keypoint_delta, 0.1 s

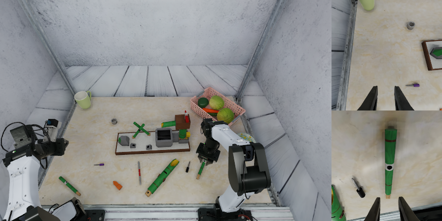R 190 823 363, -9 98 -17, 89 0 -46, 26. L -463 682 392, 3 74 67, 100 -1 -3, 26. Camera 881, 0 76 65, 100 0 0

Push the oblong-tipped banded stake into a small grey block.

R500503501494496487494496487 L500500500500500500500500500
